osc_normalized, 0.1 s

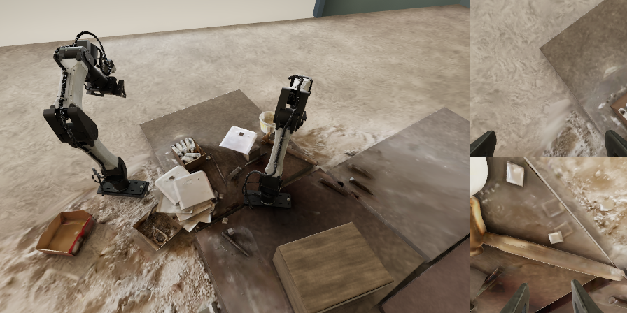R 349 -425 117, -6 0 -100, -7 -100 0, 39. L 268 370 310, 45 1 -89, 3 -100 0, 94. Camera -529 -233 887, 65 6 -75, 10 -99 0

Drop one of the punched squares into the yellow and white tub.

[-0.002, -0.009, -0.044, 0.003, 0.030, 0.001, 0.18, 0.000, 0.000, 0.000, 0.000, 0.000, 0.000, -1.00]
